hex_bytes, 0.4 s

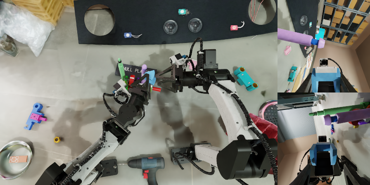R 82 572 238, -97 24 6, 23 96 -13, 57. L 34 578 242, 41 3 91, -20 -97 12, 44. Camera 829, 0 95 31, 100 0 0

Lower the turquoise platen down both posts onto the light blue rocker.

8CC7B76D981A8697956317E37F180180F7D9802FFF
